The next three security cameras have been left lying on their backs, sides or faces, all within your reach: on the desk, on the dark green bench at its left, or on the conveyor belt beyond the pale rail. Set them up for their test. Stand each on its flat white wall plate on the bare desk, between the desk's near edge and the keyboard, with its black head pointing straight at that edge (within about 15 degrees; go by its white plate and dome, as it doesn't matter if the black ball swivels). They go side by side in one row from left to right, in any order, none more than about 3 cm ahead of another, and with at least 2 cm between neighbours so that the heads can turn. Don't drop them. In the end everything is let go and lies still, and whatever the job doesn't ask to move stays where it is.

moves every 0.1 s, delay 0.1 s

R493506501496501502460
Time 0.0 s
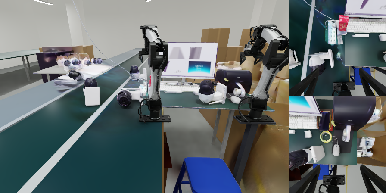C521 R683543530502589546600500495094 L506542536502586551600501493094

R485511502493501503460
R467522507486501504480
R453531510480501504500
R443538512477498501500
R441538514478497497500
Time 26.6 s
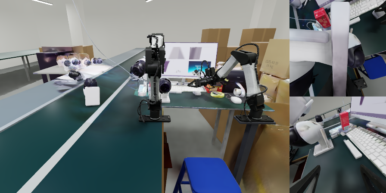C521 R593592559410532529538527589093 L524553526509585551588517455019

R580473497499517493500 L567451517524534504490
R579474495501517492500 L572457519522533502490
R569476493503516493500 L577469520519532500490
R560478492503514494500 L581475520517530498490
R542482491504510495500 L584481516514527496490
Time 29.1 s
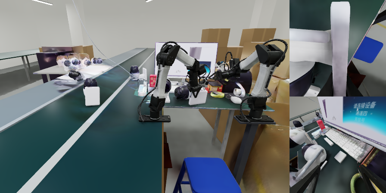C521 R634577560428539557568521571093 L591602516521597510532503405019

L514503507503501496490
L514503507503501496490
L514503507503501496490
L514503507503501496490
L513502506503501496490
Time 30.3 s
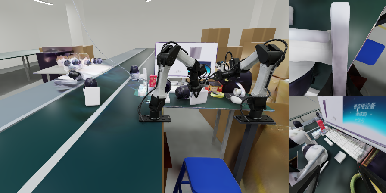C521 R634577560428539557568521571093 L594603517524596512532504405019

L504501501
L503501501
L503501501
hold
hold
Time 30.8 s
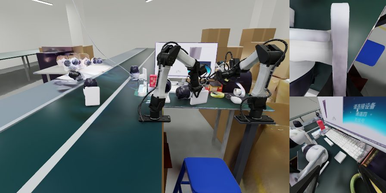C521 R634577560428539558568521571093 L595603518525596513532505405019

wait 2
L500500500500500500536
L500501500500500500536
L498500499500500501528
L491498496498500503500
L489498495498500503500
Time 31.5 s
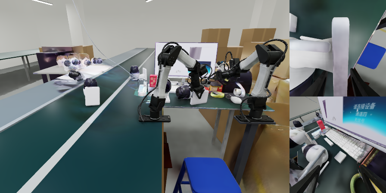C521 R634577560428539558568521571093 L598603519528595515531506405053

L489498495498500503500
L489498495498500503500
R499508496492503498494 L490495496
R498517493484506495494 L491491498499499501500
R498532478468513488500 L493484499501499497500
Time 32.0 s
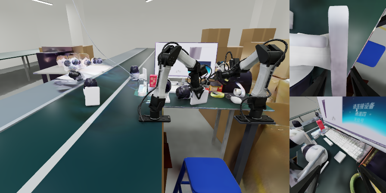C521 R635578560429540558569521569089 L596604518525596513531505405054

R497544464454519482500 L494477499503499495500
R491536454452519478500 L493468497505499492500
R489526450455519475500 L490465495505499491500
R488515446459518474500 L480463494505496493500
R489509445461518472500 L472461493505492494500
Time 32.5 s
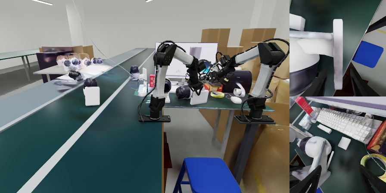C521 R626583550449574544583528548088 L594594516532593518531507405054

R488507447464516472500 L459458505505484495500
R486509451466515471500 L449456518505476495500
R479512460472510474500 L440457530505468496500
R473510468478506477500 L436457534505465496500
R476510479485503483500 L434457533506463496500
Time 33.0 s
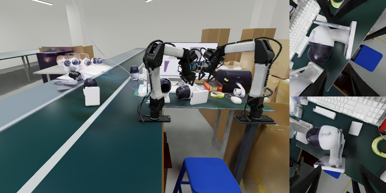C521 R610576538472593524592519534088 L578577520534589531551511414054

R481510486490501488500 L434455533507462496500
R497513489492502490500 L432458530508461496500
R506514491493503491500 L430463528507460497500
R509515492493502491500 L427470524506460498500
R508515493493502492500 L426473522506459499500
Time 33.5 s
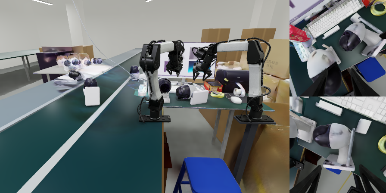C521 R601574535477595520593515534088 L551564532517586549584513447054

R507514493493501492500 L426477519506459500500
R507514493493501492500 L426480517506459500500
R507513493494501493500 L425484514505458501500
R505508494496501495500 L424487513505457502500
R503503496 L424490512504457502500
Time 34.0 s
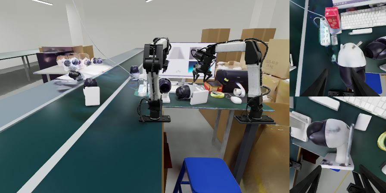C521 R602577534483597516594512532088 L523559538489584552599516495054

R501501498 L423495511503457502500
L422497509503456502500
L422497508503456503500
L422496506505456503500
L422497505505456503500
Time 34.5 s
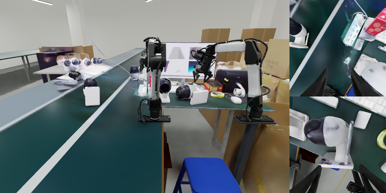C521 R603578533484598515594510531088 L493560541463585538587518546054

L421498502506456503500
L420499501507456504500
L419501498508457505500
L418502496509457506500
L418503495510458507500
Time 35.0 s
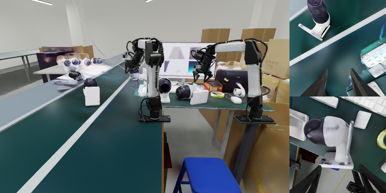C521 R603578533484598515594510531088 L463563540448584515551517584054

L417503495512458508500
L417506492512460509500
L416507490513460510500
L419510486511463510500
L421512484510465510500
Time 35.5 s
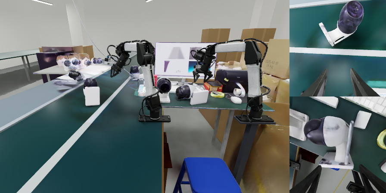C521 R603578533484598515594510531088 L433569536443582494505511599054

L433512484508472510500
L442511485506476509500
L457508488504483508500
L466504492503487507500
L478501494502491506500
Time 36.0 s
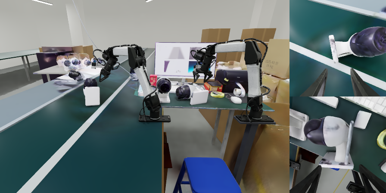C521 R603578533484598515594510531088 L412575530443580482477505597054

L483498497502493506500
L486498497501494506500
L486498497501495506500
L486498497501495506500
L486498497501495505500
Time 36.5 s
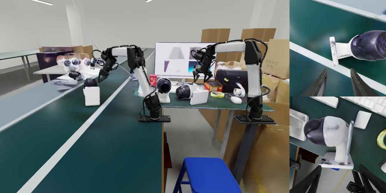C521 R603578533484598515594510531088 L411575530442580482474503597054

L489499497500495504500
L492500498500497503500
L496500499
hold
hold
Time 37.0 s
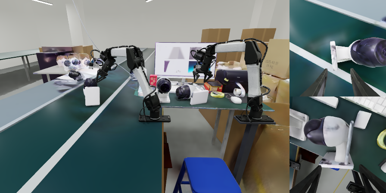C521 R603578533484598515594510531088 L407575529440577480470502595054

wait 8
R500505501498499500500
R501511501497499499500
R501525502493499496500
R502536502490500494500
R502541501489500493500
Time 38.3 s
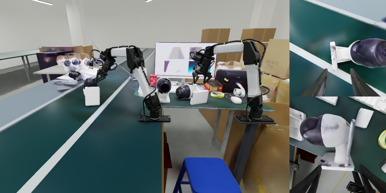C521 R603582534487598512595509531088 L407575529439577480470501595054

R501539499490499494500
R501530499492499496500
R500525499493499497500
R500521499494499498500
R500518499495499498500
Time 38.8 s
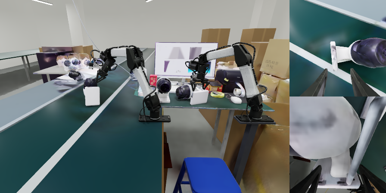C521 R603596534497600501595503530088 L407575529440577479470502595054

R500511500497499499500
R500507500
R500503501
R500502501
R500502501
